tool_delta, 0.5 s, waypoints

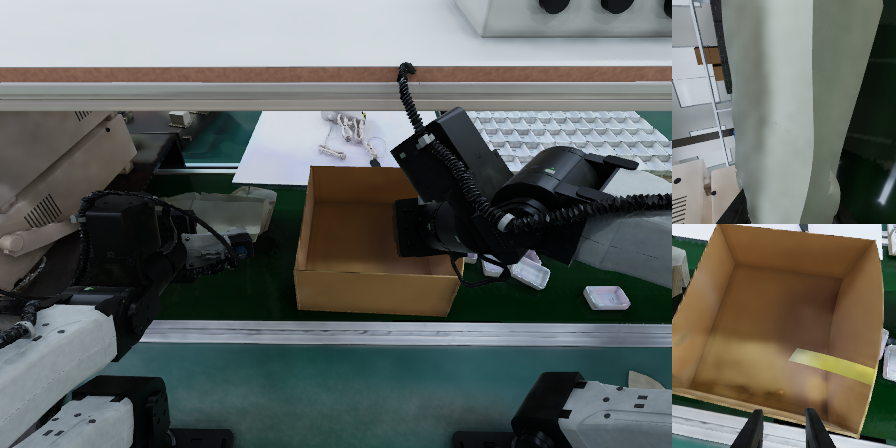R 106 368 388, -12 70 71, 99 2 15, 26. L -233 426 451, -1 37 93, 0 93 -37, 40. Camera 559, -1 68 73, 100 1 0

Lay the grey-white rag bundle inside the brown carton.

R461564482519495480501 L505398476542503501460
